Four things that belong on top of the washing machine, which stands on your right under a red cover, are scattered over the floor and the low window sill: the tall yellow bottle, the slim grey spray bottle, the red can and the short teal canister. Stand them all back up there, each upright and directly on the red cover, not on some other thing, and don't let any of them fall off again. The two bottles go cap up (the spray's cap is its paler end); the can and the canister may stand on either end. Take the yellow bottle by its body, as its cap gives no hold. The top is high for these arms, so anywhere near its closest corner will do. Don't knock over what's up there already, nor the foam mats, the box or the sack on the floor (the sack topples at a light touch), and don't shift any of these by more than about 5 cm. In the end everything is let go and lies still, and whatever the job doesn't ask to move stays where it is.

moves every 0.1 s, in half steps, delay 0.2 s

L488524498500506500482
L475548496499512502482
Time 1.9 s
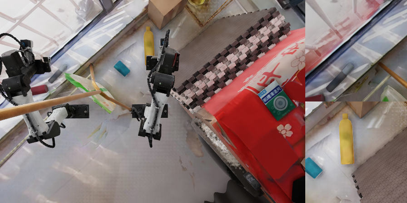C594 R518785281502589545600501494094 L381781279500588548600499502094

L465566493499518502490
L465560493507526504500
L468552497513532505500
L481530502515528506500
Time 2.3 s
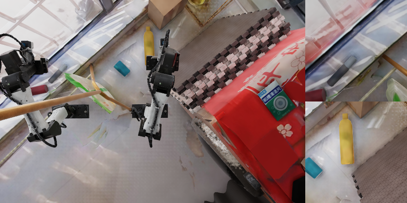C594 R518785281502589545600501494094 L377792277502591542600498501076

L483532502515530506500
L482538500515530506500
L475554492512530504500
L484538496512526504500
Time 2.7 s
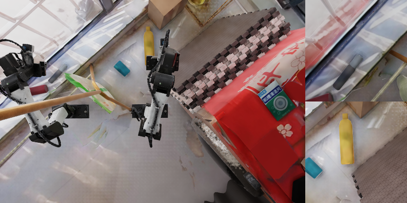C594 R518785281502589545600501494094 L372801275505591542600498492076

L488538496513528505500
L488544494513530505500
L483560485512530504500
L489540490512526504500
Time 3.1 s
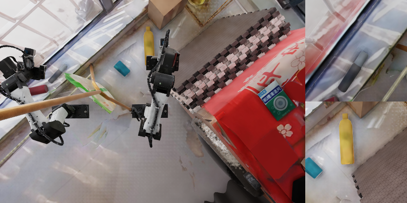C594 R518785281502589545600501494094 L368812272509591541598499482076

L490540493513528505500
L490548493513530505500
L489566483510530503500
L492550489508526502500
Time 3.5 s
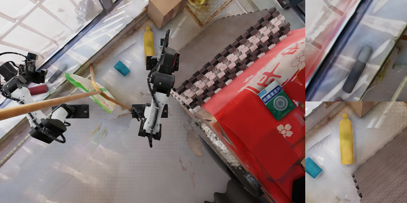C594 R518785281502589545600501494094 L365822268512590541596500473076

L493552492508526502500
L493558492508528502500
L493576483504530500500
L495558488505524498500
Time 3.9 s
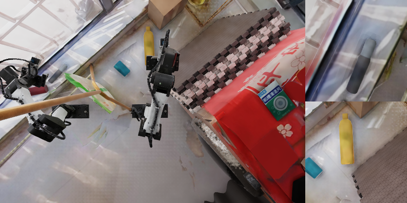C594 R518785281502589545600501494094 L362833265514590541593502463076

L494556490507526499500
L493558492507528499500
L494574486504530497500
L499558488504526497500
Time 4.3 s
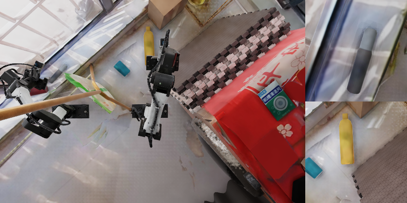C594 R518785281502589545600501494094 L360844261518591538589502454076

L498554490505526498500
L497550494504524500500
L498556490502524496500
L501550489502520496500
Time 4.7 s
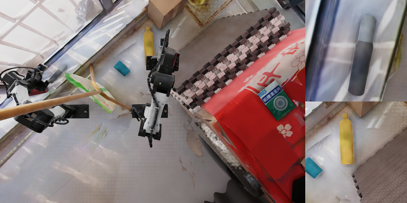C594 R518785281502589545600501494094 L358853259521591535584501446076

L500538491502518496500
L503530490502514496500
L505526491500512496500
L506522489500510496500
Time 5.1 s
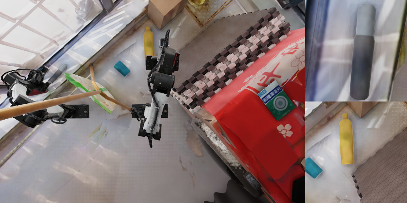C594 R518785281502589545600501494094 L357862258525591533579501438076

L508520488498510495500
L509520487498510495500
L509520487497508494500
L510520485497508494500
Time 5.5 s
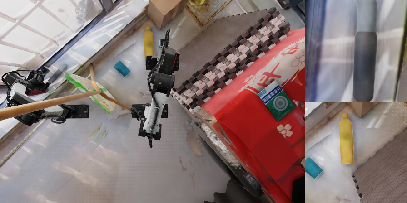C594 R518785281502589545600501494094 L355865258525591533576502435076

L512514486497506494500
L511508488497504494500
L513504489497504494500
L514504487497502494500
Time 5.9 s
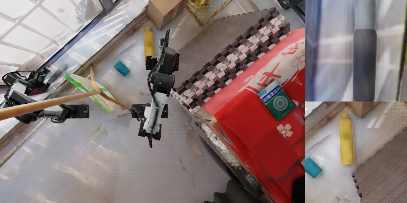C594 R518785281502589545600501494094 L355868257526591532574502433076

L514504487496502491500
L515504485496502491500
L516504486496502491500
L515502488496502491500
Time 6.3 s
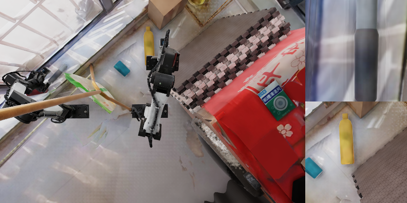C594 R518785281502589545600501494094 L355868258525591532574503433076

L515502488496502491500
L515502488496502491500
L515502488496502491500
L515502488496502491500
L515502488496502491500
L515502488497502492500
L514500489497502494500
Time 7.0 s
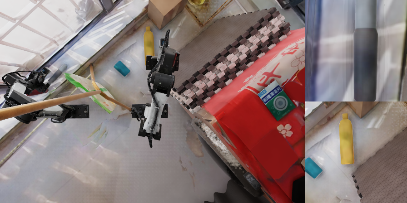C594 R518785281502589545600501494094 L355869257526591532574503433076

L513498493497500494500
L513498493497500494500
L512498495497500494500
L512498495
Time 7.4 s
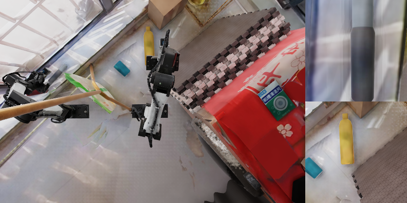C594 R518785281502589545600501494094 L355869257527591531573502432076

L511498497
L509498496
L509498496
L509498496
L509498496
L509498496
L508498497
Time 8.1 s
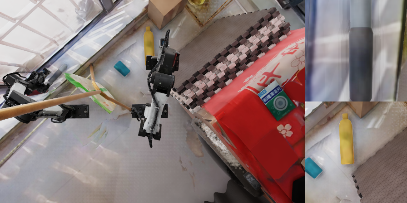C594 R518785281502589545600501494094 L356869256527591531573501432076

L505498498
hold
hold
hold
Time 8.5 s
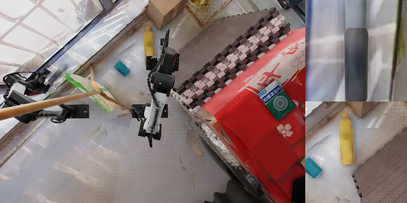C594 R518785281502589545600501494094 L356869256529591530573499432076

hold
L500520500
L502540496
L502568496
L496578498504502505500
L490560502507502508500
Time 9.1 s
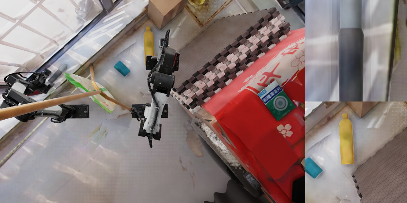C594 R518785281502589545600501494094 L357871255531591528573496432076

L482550509510502512500
L479544514511500513500
L483546511508500511500
L489536508507500508500
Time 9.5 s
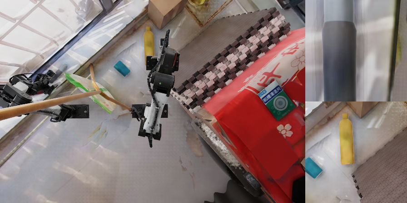C594 R518785281502589545600501494094 L359882253533590527573494432076

L486528509507500508500
L486524511507500508500
L488524510505500507500
L486522509505500507500
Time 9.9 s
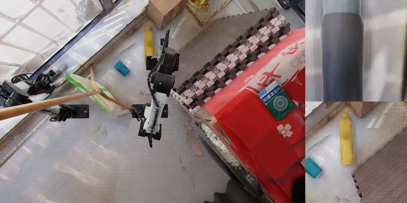C594 R518785281502589545600501494094 L358887254532591528573496432076

L486518511507500508500
L485518512507500508500
L483518511507500508500
L486514511505500507500
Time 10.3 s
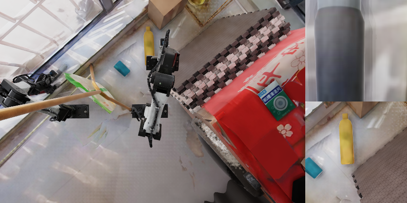C594 R518785281502589545600501494094 L359890254532591528573496431076

L486510511505500507500
L486510509503500506500
L485510508503500506500
L486508506503500506500
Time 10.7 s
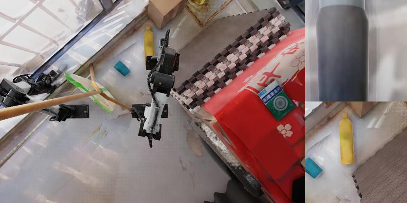C594 R518785281502589545600501494094 L358891254531590529573497431076

L486508506503498506500
L487508504502498505500
L488508505502498505500
L488508505502498505500
L488508505502498505500
L487508504502498505500
L487508504502498505500
L488508505502498505460
L487508504501498507460
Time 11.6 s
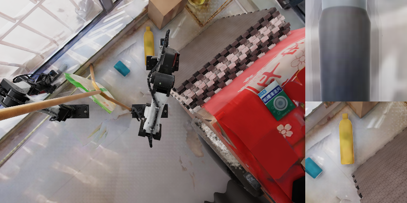C594 R518785281502589545600501494094 L358891255531590530572498431076

L493508501500498504460
L497506496498498504463
L500506496496500503469
L501506494496500503469
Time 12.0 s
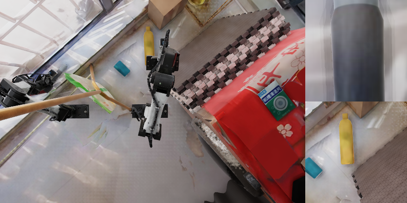C594 R518785281502589545600501494094 L356891256529590532573501431032

L500506496496500503469
L500506496
L500506496
L498506495
L501506494
L499506493
L501506494
L500506496
L501506494
L499506493
R483502498505504507482 L499480493
R464504495510510512482 L501454494
R450504492515514519490 L504424493497498501490
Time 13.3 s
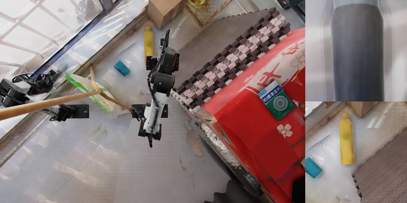C594 R518785281502589545600501494094 L356891256529590532573501431031

R438494490522516523500 L509400496502496501490
R441486492527520525500 L515396497504496497490
R441488496528522528500 L530400495502492492490
R442490499527522530500 L539402495502490488490
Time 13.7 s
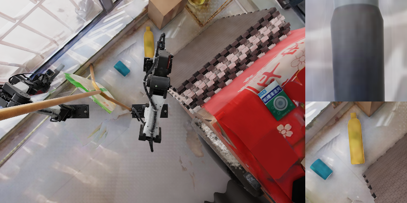C594 R511788279498588547599508489077 L354882256525591532572504431031

R443490502527522530500 L543400500505488487490
R461486505522518523500 L538426500505490487490
R465484507522518523500 L541426508507490486490
R465484507524520524500 L544422516508490484490
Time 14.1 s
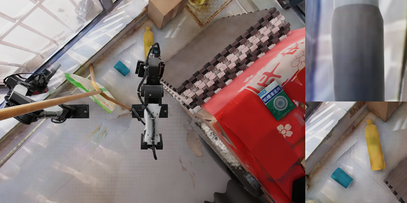C594 R501789277491583555596521483077 L355868256523591534575506434031

R457490500525520526500 L541402526514488487490
R470486500521518520500 L529418526513490489490
R475480505523520521500 L526414532513490489490
R474482507525520522500 L527412534513490489490
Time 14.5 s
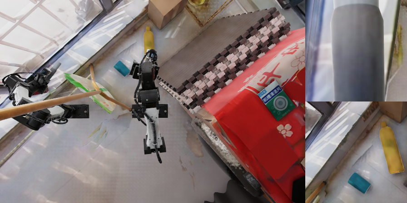C594 R494790276486578560592532480077 L359859256524590536577505437031

R465490502525520526500 L531396541514490489490
R476484503523518521500 L525412535515490492490
R478478507524520524500 L529412535514492489490
R478480509526522525500 L536412535513492489490
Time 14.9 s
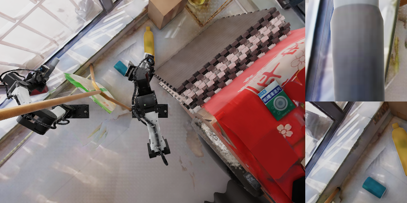C594 R489791274482573566588542477077 L362848260525588540579505439031

R471486503526520529500 L539396543514492489490
R482482504522518523500 L530412538515494492490
R486476509525520526500 L537414537513494489490
R482476509526520527500 L546416537510494485490
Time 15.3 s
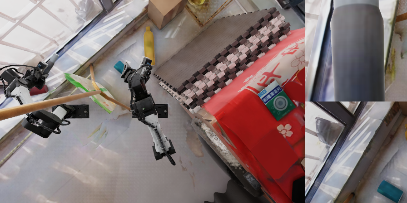C594 R484792273479567571582552475077 L365838265526587542581504441031

R476484503526520532500 L553402545513496484490
R484478505523518525500 L540416536514494489490
R488474510522520527500 L548420534514496487490
R488474510524520528500 L561424534509498482490
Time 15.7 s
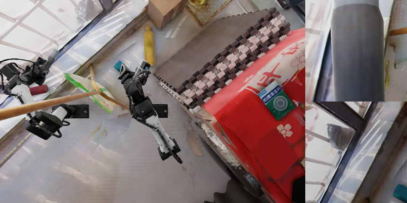C594 R479793272477560576575561475077 L370830270529585543581501442031

R482480504525518531500 L573414542510502480490
R489478503521516524500 L556424536512500486490
R495472506519516524500 L562434528509500482490
R498472508520516522500 L575440525505502478490
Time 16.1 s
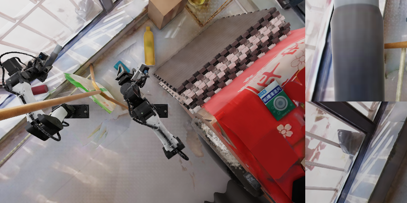C594 R476794272475553581568569476077 L377822274534584542580497441031

R495478504518514523500 L590434531506506476490
R498480504516512517500 L569438527508504480490
R502476505513510514500 L571446523505504478490
R505476507512510511500 L578452523502504474490
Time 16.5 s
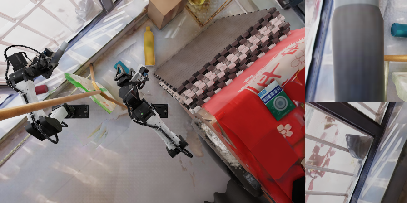C594 R474794272475547584562575476077 L387817277542582539578490438031

R506478505509508509500 L597450526501510471490
R505482503510506507500 L574454523504506475490
R504482502508504506500 L573454520502506474490
R504482502508504506500 L579454521500506473490
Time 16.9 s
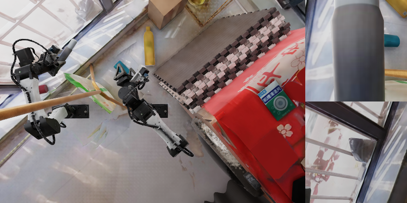C594 R474793272476545586559577476077 L398814279550580534573482435031

R504484502508504506500 L598454524500510470490
R504482502508504506500 L578456518502508474490
R504484502508504506500 L576456519503506472490
R504484502508504506500 L582454520504508471490
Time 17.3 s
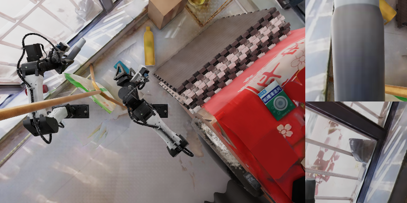C594 R474793272476545586559577476077 L409812280559577526568471433031

R504484502508504506500 L598454524503512468490
R504484502508504506500 L580454523508510472490
R504482502508504506500 L579454525507510470490
R502484501506502505500 L586454522506512467490
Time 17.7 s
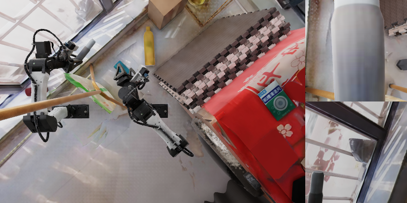C594 R474793272476545586559577476077 L420812280566573518562460432031

R502490501 L603454519503516463490
R499494502 L610454514502518461490
R499494502 L609452511501518458490
R500494500 L603450510503516459490
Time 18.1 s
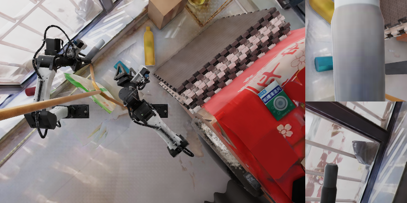C594 R475791272476543587557579477077 L431812280574567509553450432031

R500494500 L595450508502516461490
R500496500 L584450507504514462490
R500496500 L572452508504512466490
R500496500 L563454508505512469490
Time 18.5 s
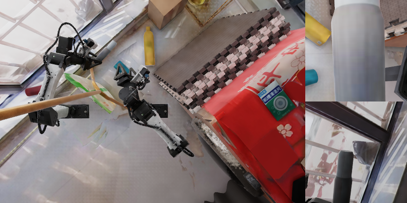C594 R475791273476542587557579477077 L445812279582557499541440432031

R500496500 L553456507506510471490
R500494500 L546458506508510472490
R500496500 L542456506508510475490
L538458504510510476490
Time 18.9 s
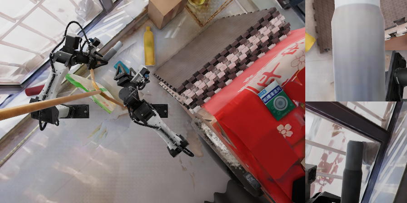C594 R475791273476542587557579477077 L451811279586551494535434433031

L538460501509510478490
L537460503509510478490
L535460502509510478490
L529462504508508480490
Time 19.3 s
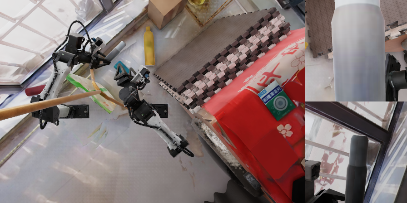C594 R475791273476542588556579478077 L455811279588547491530432433031

L522460505510506480490
L521460504512506481490
L519462503511506483490
L517464502511506483490
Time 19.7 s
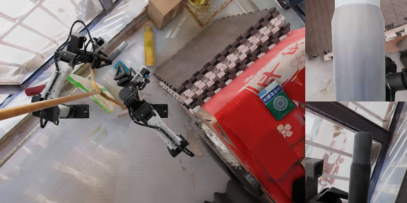C594 R475791273476542588556580478077 L457810279589545490528430434031

L517464502512506486490
L517464502512506486490
L517464502512506486490
L517464502512506486490
L515464501512506486490
L515464501512506486490
L514466503512506486490
